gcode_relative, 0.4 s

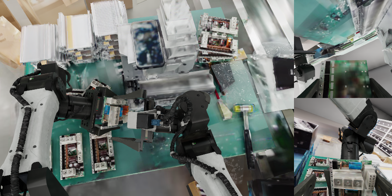R 259 25 264, 23 97 -3, 91 -21 36, 94. L 303 27 185, -4 -83 -55, 87 -30 39, 77. Camera 62 -15 802, 40 -7 -91, -16 -99 0

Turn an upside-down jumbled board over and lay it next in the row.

T1 G91 G1 X2.1 Y6.1 Z-1.4 A0.1 B0.0 C0.1 S94.0
T2 G91 G1 X0.9 Y0.4 Z-0.6 A0.3 B0.1 C0.1 S56.4
